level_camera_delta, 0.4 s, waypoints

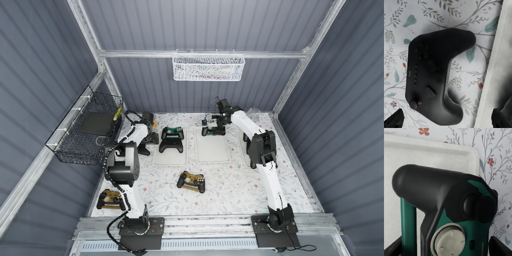R 139 786 650, -35 90 27, -4 -31 95, 84. L -275 776 538, -27 92 29, 96 23 17, 92. Camera 867, 0 77 64, 100 0 0

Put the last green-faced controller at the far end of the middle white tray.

R488506516505499504459 L483484500504511511501
